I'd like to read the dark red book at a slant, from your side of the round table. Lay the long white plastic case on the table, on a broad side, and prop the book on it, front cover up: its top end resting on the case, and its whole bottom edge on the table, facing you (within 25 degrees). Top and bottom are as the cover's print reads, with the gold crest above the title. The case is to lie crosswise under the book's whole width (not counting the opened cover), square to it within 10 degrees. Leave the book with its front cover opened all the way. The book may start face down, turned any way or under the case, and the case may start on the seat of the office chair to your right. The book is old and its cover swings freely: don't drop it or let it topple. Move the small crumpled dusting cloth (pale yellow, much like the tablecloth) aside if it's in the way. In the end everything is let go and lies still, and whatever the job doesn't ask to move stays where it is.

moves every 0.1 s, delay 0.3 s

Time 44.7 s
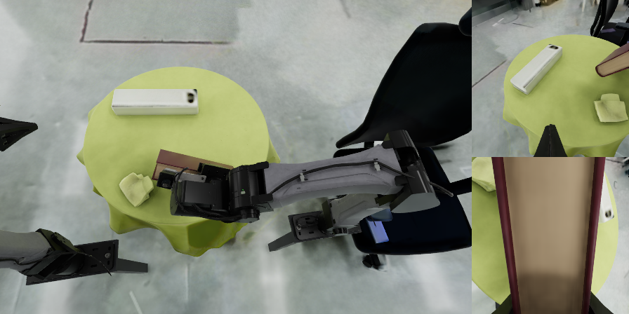C563 R483645305464574557525449582045 L394625322567543560563509423000

R456447522483510542490
R453447520481509544490
R449445522476510548490
R449446515479508546490
R449446506483505543490
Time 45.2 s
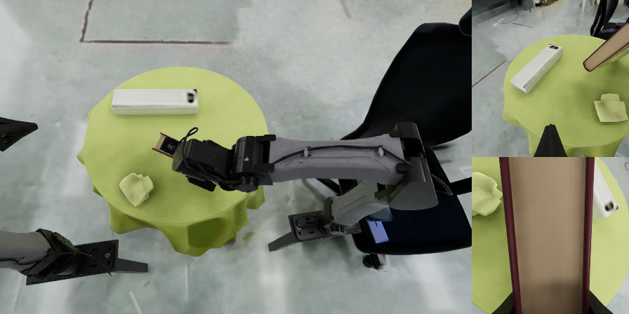C563 R482643315461577551541465584045 L394625322567543560563509423000

R450447497488501539490
R447445503484502542490
R450445505486502540490
R449440513482505543490
R452441512485504540490
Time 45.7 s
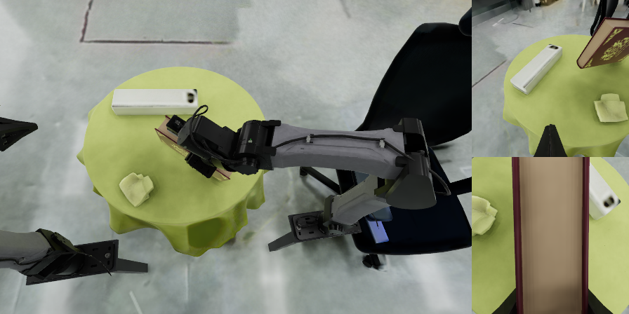C563 R480642321457577546553480582045 L394625322567543560563509423000

R453441510489503538490
R455441511495502535490
R456441512498502533490
R457441514499503532490
R458441515500503532490
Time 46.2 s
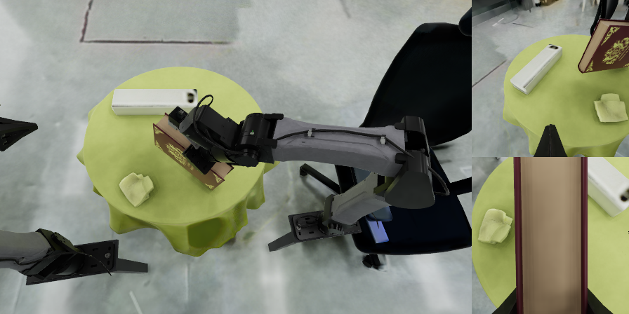C563 R478641320451579536557498582045 L394625322567543560563509423000

R455438522495505536490
R455438528491506537490
R457440531487506537490
R457444530486506536490
R456449527485505536490
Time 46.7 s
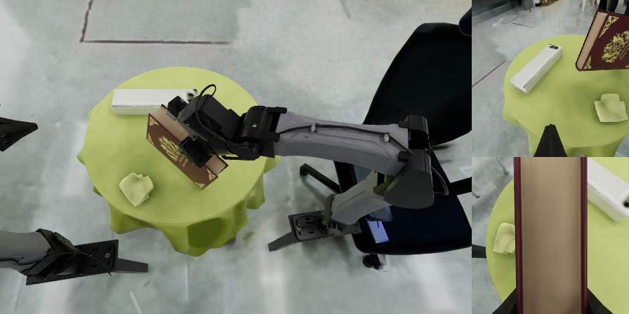C563 R474635322443575533561511579045 L394625322567543560563509423000

R456452525484503536490
R456450523484502537490
R455447524485502538490
R455443525486503540490
R455442526487502541490
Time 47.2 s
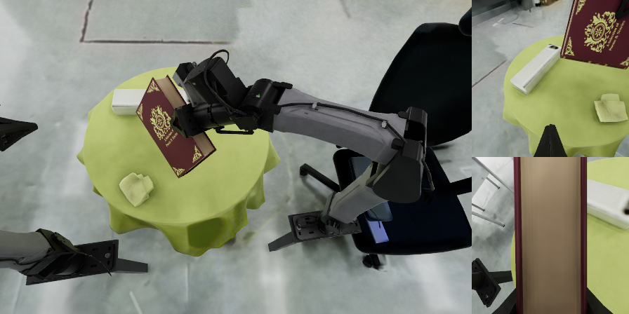C563 R469627334433569528568540562045 L394625322567543560563509423000

R456443524488501541490
R460444518493499536490
R463445515496498535490
R465444512498497534490
R466443511499496533490
